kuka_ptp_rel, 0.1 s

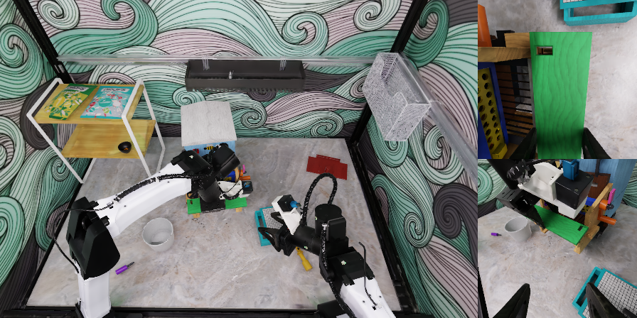R joints 15 42 28 -15 -37 -10, 223 -142 206, 54 75 -38, 78 -62 -12, 56. L joints -45 112 105 -69 -6 36, 309 8 171, 25 -10 -96, -96 -16 -23, 44. Camera -124 -68 885, 65 1 -76, 1 -100 0

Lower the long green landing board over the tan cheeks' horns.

R: GRIP(56.6)
L: PTP_REL {A1 -0.23, A2 1.01, A3 1.43, A4 -1.44, A5 -0.75, A6 -0.42}
L: GRIP(0.0)
